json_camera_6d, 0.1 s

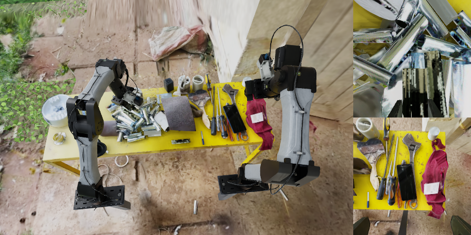R 303 -96 772, -3 2 100, 99 -11 3, 92. L -218 -51 1004, 29 61 74, -51 75 -42, 29. Camera 948, -2 -45 -89
{"right": {"position": [0.303, -0.096, 0.772], "rotation": [-0.112, -0.994, 0.014, 0.993, -0.112, 0.027], "gripper": 0.092}, "left": {"position": [-0.218, -0.051, 1.004], "rotation": [0.807, 0.254, -0.533, -0.512, 0.750, -0.418], "gripper": 0.029}}

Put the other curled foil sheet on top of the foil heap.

{"right": {"position": [0.303, -0.097, 0.772], "rotation": [-0.111, -0.994, 0.013, 0.993, -0.111, 0.027], "gripper": 0.092}, "left": {"position": [-0.226, -0.067, 0.958], "rotation": [0.839, 0.186, -0.512, -0.432, 0.799, -0.418], "gripper": 0.036}}
